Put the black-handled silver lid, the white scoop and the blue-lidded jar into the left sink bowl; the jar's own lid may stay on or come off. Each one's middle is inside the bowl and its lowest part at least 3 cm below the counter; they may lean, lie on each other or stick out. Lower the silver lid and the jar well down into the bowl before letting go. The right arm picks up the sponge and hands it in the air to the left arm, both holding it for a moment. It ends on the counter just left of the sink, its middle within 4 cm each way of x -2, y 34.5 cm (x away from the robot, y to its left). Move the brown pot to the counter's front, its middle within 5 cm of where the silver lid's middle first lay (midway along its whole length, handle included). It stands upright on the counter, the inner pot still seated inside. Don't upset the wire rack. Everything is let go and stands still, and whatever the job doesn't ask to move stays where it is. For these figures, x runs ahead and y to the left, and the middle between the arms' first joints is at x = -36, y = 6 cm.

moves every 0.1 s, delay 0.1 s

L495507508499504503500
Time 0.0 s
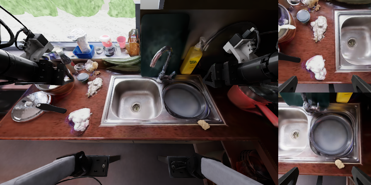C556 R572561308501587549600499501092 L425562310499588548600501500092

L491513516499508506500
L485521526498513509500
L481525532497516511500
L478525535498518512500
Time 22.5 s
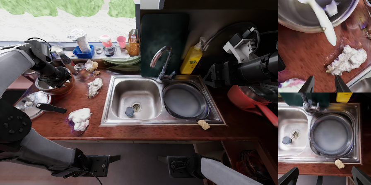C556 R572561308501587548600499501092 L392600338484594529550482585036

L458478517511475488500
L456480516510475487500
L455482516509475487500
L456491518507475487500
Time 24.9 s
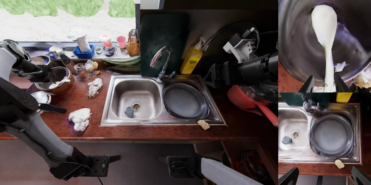C556 R572561308501587548600499501092 L367606348494594532499468595036

L494498506503499502500
L496497503
L498497501
L499498500
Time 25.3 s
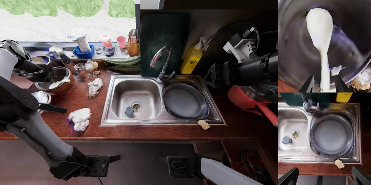C556 R572561308501587548600499501092 L366606350492593535498465594036

hold
hold
hold
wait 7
L500501498
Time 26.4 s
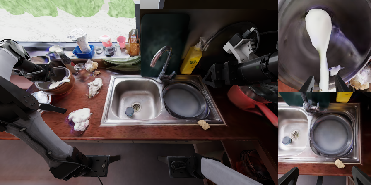C556 R572561308501587548600499501092 L365606351492593535498464593036

L501501498
L501501498
L501501498
L501501498
L500514504498501499495
L499527510498501499495
L498540514497501499500
L497544518497501499500
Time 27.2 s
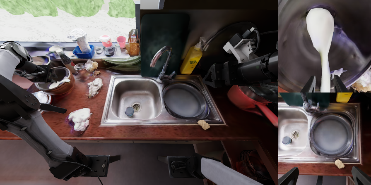C556 R572561308501587548600499501092 L365612351494595532498468595032

L497534518
L497523517
L499508514502501502500
L501503511
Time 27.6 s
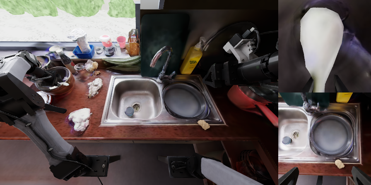C556 R572561308501587548600499501092 L363621353495595530497470595032

L503503509
L504504507
L504503507
L504503507
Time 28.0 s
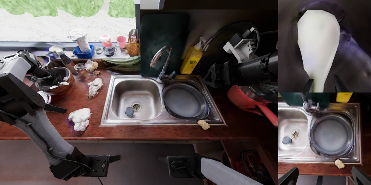C556 R572561308501587548600499501092 L363621354495595531497469595032

L504503507501502501468
L503502506500501501468
L500501504501501501489
L498500502500500501491
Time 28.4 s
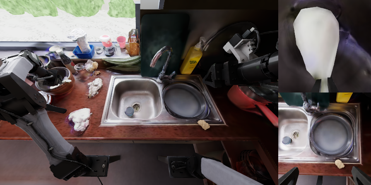C556 R572561308501587548600499501092 L364622355495595531498469595010

L498500500500500501491
L498500500500500501491
L499486500
L499471500
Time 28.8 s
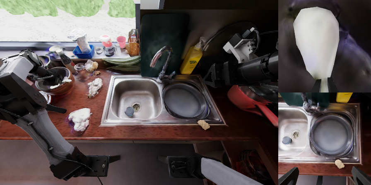C556 R572561308501587548600499501092 L364621356495595531498468595010

L506453496502501502491
L515443489502503503491
L522453484501504503491
L522453484503504504491
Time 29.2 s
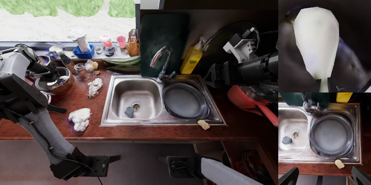C556 R572561308501587548600499501092 L365614357493594533500467594010

L516459487504504504491
L507467492504503504491
L502476495504502504491
L501481495503502503491
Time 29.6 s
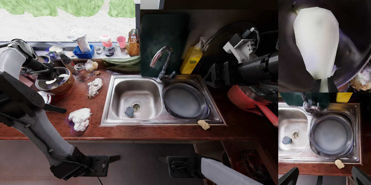C556 R572561308501587548600499501092 L369608355493594534501466594010

L501480495503502503491
L501476496504502504491
L501477497504502503491
L500482498503501503491
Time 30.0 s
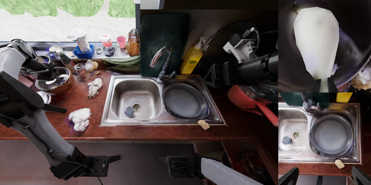C556 R572561308501587548600499501092 L369607354493594535503466594010

L499490500
hold
L499503500
L499503500
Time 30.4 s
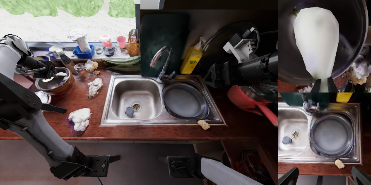C556 R572561308501587548600499501092 L369602354491592537504463593010

L499503500
L499503500
L499503500
L500503500
L500503500
L500503500
L500503500
L499503500
L500503500
L500503500
L500502500
L500503500
L500503500
R503505498500498500486 L510497497502503503491
R505509496499497499486 L521491493505505506491
R508516493498494499492 L533482490509509510491
R511517491500491498500 L538461496516511515491
R512516490501489498500 L537453502519513518491
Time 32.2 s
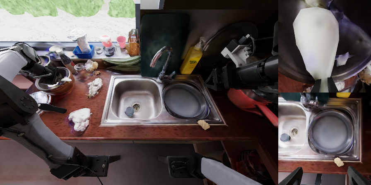C556 R575567306500590544600499503078 L379607347491593536511465593010

R511515490502487498500 L535458504519512519491
R508513493503486499500 L535470503516512517491
R506512494503486499500 L536479502513512516491
R504510495503487499500 L535480502512512516491
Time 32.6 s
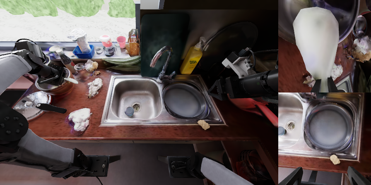C556 R580573302497591542599498510078 L393601345484586549528456586010

R505512494503487499500 L536480502511512515491
R507515493502487499500 L537479503509512514491
R508519493502486499500 L538483504506513512491
R508520494502486498500 L539488504504513510491
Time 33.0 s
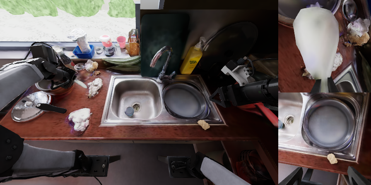C556 R583579299494592540598498519078 L407599344482581555545457578010

R506518496502487498500 L539495504500514507491
R504515497503488498500 L539499504497514505491
R503512498503489498500 L539501504495514504491
R503513497503490499500 L540508502492514502491
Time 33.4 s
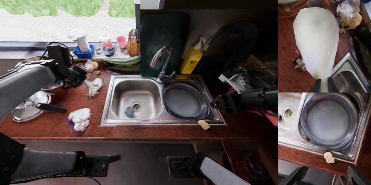C556 R586585297493592538596497527078 L419600345486582556557460572010

R504513497503490499500 L540513503490515501491
R504514497503491499500 L539516504489515500491
R503514497502491500500 L540516503490515499491
R503515497502490500500 L543516502492515499491
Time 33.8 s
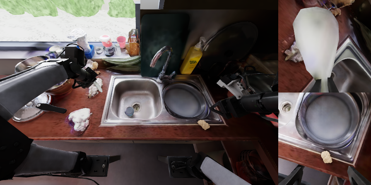C556 R588590295492593537594495533078 L431606346493586550567468566010

R504514497502491500500 L544516501493516498491
R505516496502490501500 L545517501495516499491
R505516495501490502500 L544517500496515499491
R505516494501490502500 L544517501497515499491
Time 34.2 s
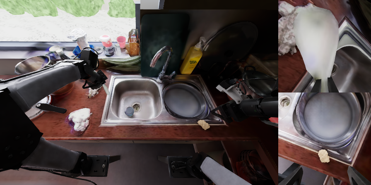C556 R592595293491593537592493539078 L445613345500590544578473557010

R504515493501489503500 L544520501499514500491
R504514492501489503500 L544524501500514501491
R504513492501489504500 L544526499500514501491
R503513491500489504500 L542528499500513501491
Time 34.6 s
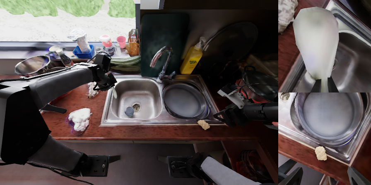C556 R595598290489593536589493545078 L459619344505591542586475545010

R502512490500489505500 L540528500501512502491
R501511490501489505500 L538528501502512503491
R500510489501489506500 L537528501503512504491
R498509488501489507500 L536529502504512504491
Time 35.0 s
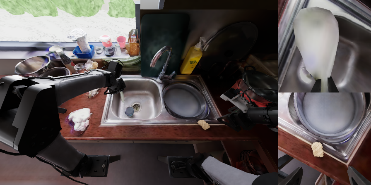C556 R599601288488593535586492551078 L470626343508591541591476535010

R497509487500489508500 L535529502504511504491
R495508486500489509500 L534531502504511504491
R494506487500489509500 L534532502504510504491
R494505487501489509500 L533532502504510504491
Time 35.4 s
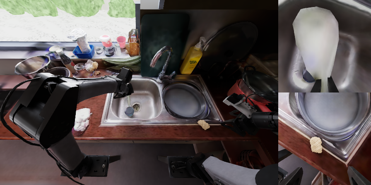C556 R603604284484593534582493557078 L482636342510590542595479523010

R494505488501489508500 L532533502504510504491
R495505489502490508500 L532534503504511504491
R494505490502490509500 L532533504505510503491
R492508493502491509500 L532533505505510503491
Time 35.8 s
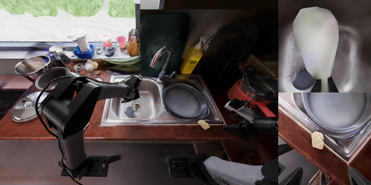C556 R605608280479592532576495564078 L492649340511591541598483511010

R489511495501492509500 L533530507506510502491
R487513497502493508500 L534529510506510502491
R485517500502495508500 L532529512507509501491
R483521503501497508500 L531531512507508501491
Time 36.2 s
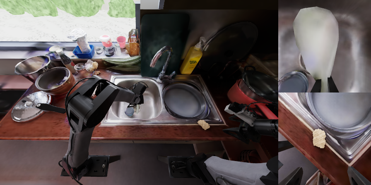C556 R605611279475592530572497569078 L500661339512590541599486501010

R483522506501498507500 L528532510506507501491
R486515505502499506500 L521521509505505501491
R487511506502499506500 L516519509505504500491
R488508505501500506500 L512516510505502499491
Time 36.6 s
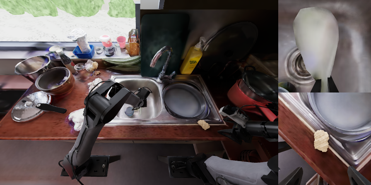C556 R604617280474592531571497570078 L505671339513590542599488495010

R486508505501500507500 L511519510504502499491
R485508504500500508500 L509520507503502500491
R485507503500500508500 L509516506503502500491
R485506503500501508500 L509512506503501499491
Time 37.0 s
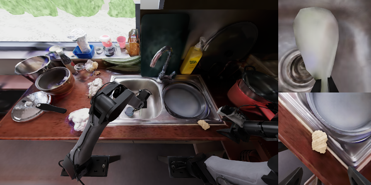C556 R604618281475592531570495571078 L506678340513590543599489494010

R485505502500501508500 L510509507503501499491
R485505502500501508500 L510508507503501499491
R485504502500501508500 L509509506503501499491
R485503501500501508500 L508510504
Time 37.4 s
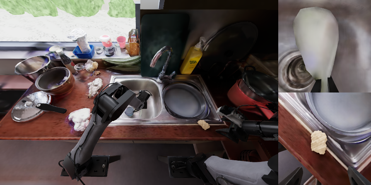C556 R604619281475592531570495571078 L507680340514589544599488494010

R485503501500501508500 L507510504
R485502501500501508500 L507507504
R485502501500501509500 L507503505
R487501500500501508500 L507501505
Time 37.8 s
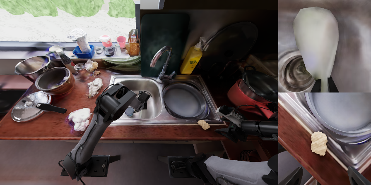C556 R603619282474591532571496571078 L507683340514589544599488494010

R489501499499501506500 L507501505
R491500497499500505500 L507501504
R493499497499500503500 L507501504
R496499498 L505501503501501500531
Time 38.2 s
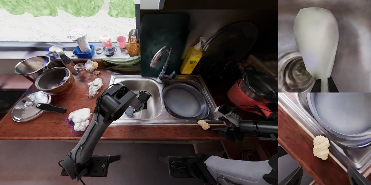C556 R601620282470590532571499570078 L508682341514588545599487493010

R498499498 L503502501501501500531
L500502500500500501522
L499502499
L499502498
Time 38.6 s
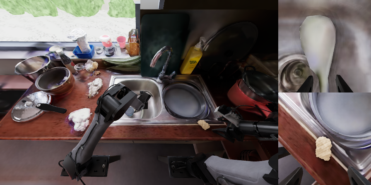C556 R600620282468589532571500570078 L509682342514588546599488493040

L499501498
L499501498
L499501498
L499501498
L499501498
L498501498
L498501498
L498501499
hold
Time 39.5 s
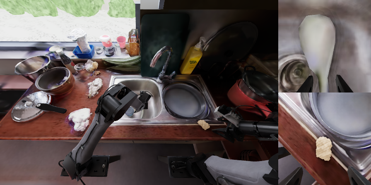C556 R600620281468589532571500570078 L509683341514588546599488493040

hold
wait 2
L498487494
L496474487
L489452481499498500500
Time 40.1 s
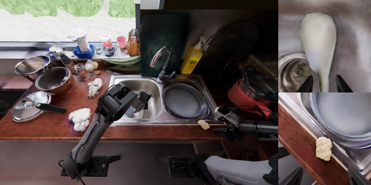C556 R600620281468589532571500570078 L507683339513589544599489493040

L488427483499496499500
L485410496500491498500
L479409502499486499500
L462422498495482502500
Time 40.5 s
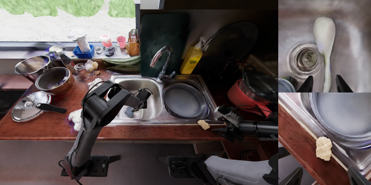C556 R600620281468589532571500570078 L505660337512589544599488496040

L448435493491479505500
L441444494491478505500
L442446494493479504500
L447452491495481503500
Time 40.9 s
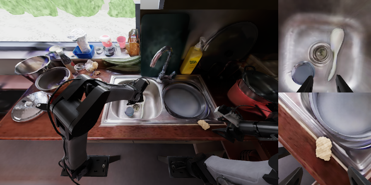C556 R600620282469589532571500570078 L491644336500592538599494515040

L451458489496483502500
L453463488497484501540
L452466487498484501540
L451469484498485501522
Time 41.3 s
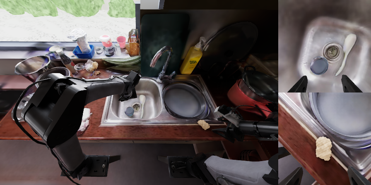C556 R600620282469589532571500570078 L480635335494593535596496527069

L449474480497485501500
L448478478497485502500
L449480478497485502500
L450481478498486502500
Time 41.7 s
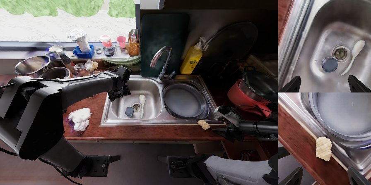C556 R600620282469589532571500570078 L465628333488594532591498541081

L450481477499486501500
L450481477499486501500
L450481478499486502500
L451482478499486502500
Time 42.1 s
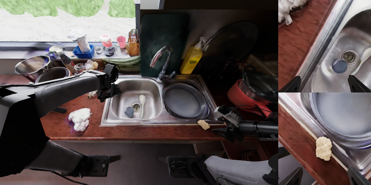C556 R600620282469589532571500570078 L450623329483594529585499553081

L452484477499486502500
L452484476499486502500
L452484477499487503500
L452484478499487503500
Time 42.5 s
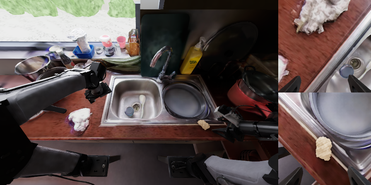C556 R600620282469589532571500570078 L436618326478594526576500565081

L452484478499487503500
L453484478499488504500
L454482479499488504500
L455481481500489504500
